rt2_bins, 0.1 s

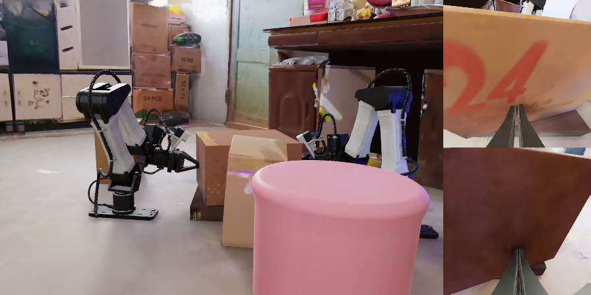R 232 -98 122, 2 99 -11, 100 -2 1, 3. L 156 202 128, 2 -99 -15, -100 -3 5, 5. Camera -1049 4 439, 98 10 -20, 10 -99 2

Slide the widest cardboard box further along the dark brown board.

0 127 128 128 128 127 128 241 126 128 128 129 127 127 242
